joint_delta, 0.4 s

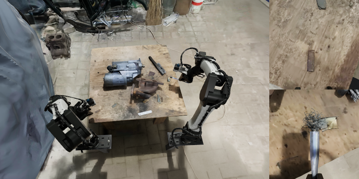R joints -14 111 86 -61 -25 -79, 383 -305 80, 16 39 -91, 91 -41 -2, 6. L joints 40 76 39 -63 34 106, 176 305 60, 26 -53 -81, -89 -46 1, 28. Camera -142 49 900, 48 -3 -87, -4 -100 1

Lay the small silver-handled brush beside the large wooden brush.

R557599597598537746494
